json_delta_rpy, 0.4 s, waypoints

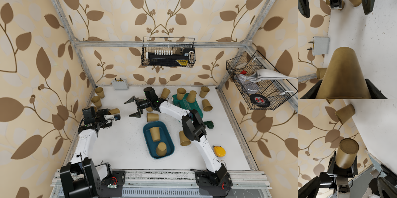R 374 207 162, -19 95 -25, -52 -32 -79, 93. L 334 324 155, 76 -25 -60, -65 -21 -73, 67. Camera -118 63 883, 63 1 -78, 1 -100 0

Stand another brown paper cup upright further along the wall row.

{"right": {"position": {"x": -69.9, "y": -87.4, "z": -18.0}, "rotation": {"roll": -26.0, "pitch": -17.3, "yaw": 5.8}, "grip": 1.00}, "left": {"position": {"x": -23.2, "y": 63.8, "z": -11.2}, "rotation": {"roll": 14.4, "pitch": 22.5, "yaw": 4.4}, "grip": 0.60}}
